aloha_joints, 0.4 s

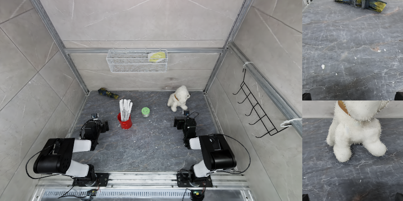R joints 5 88 18 50 2 3, 381 -277 92, 93 5 -36, 4 -100 -2, 94. L joints 1 84 16 41 -7 -2, 357 329 67, 87 13 -47, 14 -99 -1, 94. Camera -121 -57 886, 65 1 -76, 0 -100 -1
[0.020, 1.472, 0.271, 0.719, -0.115, -0.038, 1.00, 0.095, 1.543, 0.315, 0.871, 0.039, 0.047, 1.00]

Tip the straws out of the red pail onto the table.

[-0.286, 1.185, 0.127, 0.659, -0.409, -0.153, 1.00, 0.095, 1.543, 0.315, 0.871, 0.039, 0.047, 1.00]
